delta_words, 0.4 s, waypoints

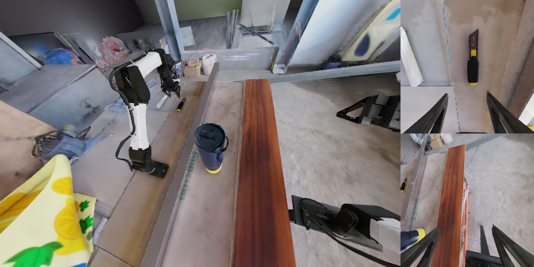R 400 281 207, -2 75 66, 95 22 -22, 91. L -239 453 642, 2 100 5, 96 -1 -28, 63. Camera 551, -11 82 57, 99 13 0

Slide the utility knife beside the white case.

R right 0 tipaway 0 open 1 L right 15 down 13 near 5 ccw 1 open 1
